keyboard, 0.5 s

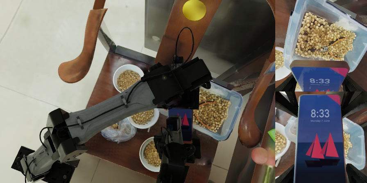R 134 742 56, 32 63 71, 93 -36 -10, 84. L 132 718 152, 32 95 4, 95 -31 -9, 77. Camera 871, 0 97 24, 100 0 0

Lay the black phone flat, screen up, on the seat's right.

R> a1 f1 x17 L> d1 r1 x10
